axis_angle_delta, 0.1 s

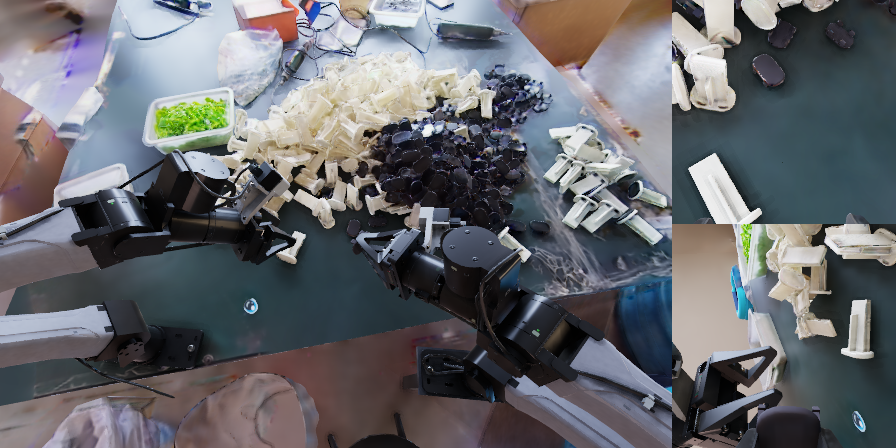R 165 -98 179, 54 76 -37, -23 -29 -93, 26. L 197 57 148, 32 -63 -71, -74 -63 22, 59. Camera -42 -83 622, 48 8 -87, 9 -100 -4

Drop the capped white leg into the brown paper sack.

right position: 0.8 -0.7 0.3; rotation: -0.22 -0.01 -0.97 4.0; gripper: 1.6
left position: 0.6 1.8 -4.1; rotation: 0.64 0.36 0.68 26.4; gripper: 6.0
